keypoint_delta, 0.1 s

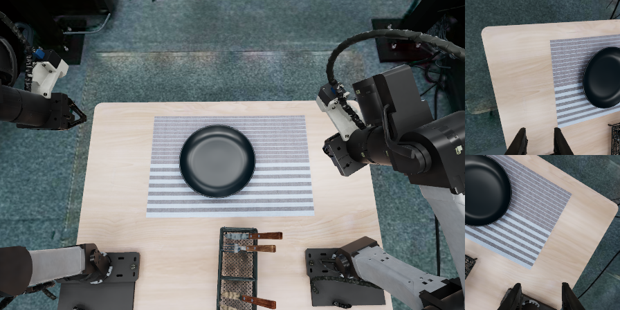R 205 532 190, -13 93 33, 86 -6 51, 38. L -321 575 263, 27 93 26, 96 -25 -11, 27. Camera 814, 1 95 30, 100 -1 0

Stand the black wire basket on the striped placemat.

R476506481498505478498504494 L509526516525491476537499480
